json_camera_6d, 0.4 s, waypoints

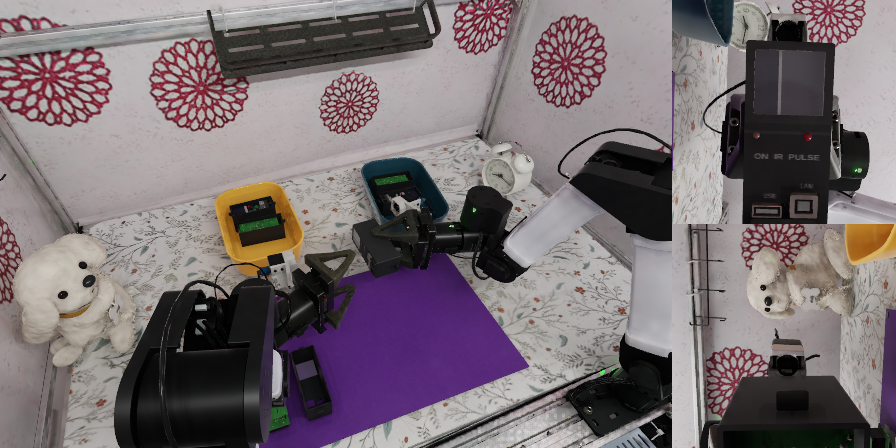R 76 30 700, -100 5 -4, 0 73 69, 40. L 20 83 645, 74 -46 49, 0 -73 -68, 84. Camera 651, 0 -72 -69
{"right": {"position": [0.076, 0.030, 0.700], "rotation": [-0.065, -0.686, 0.725, 0.004, 0.726, 0.687], "gripper": 0.040}, "left": {"position": [0.020, 0.083, 0.645], "rotation": [-0.667, -0.506, 0.546, -0.004, -0.731, -0.683], "gripper": 0.084}}

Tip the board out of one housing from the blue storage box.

{"right": {"position": [0.076, 0.031, 0.701], "rotation": [-0.065, -0.684, 0.727, 0.007, 0.728, 0.685], "gripper": 0.000}, "left": {"position": [0.061, 0.066, 0.679], "rotation": [-0.682, -0.479, 0.552, -0.001, -0.755, -0.656], "gripper": 0.084}}
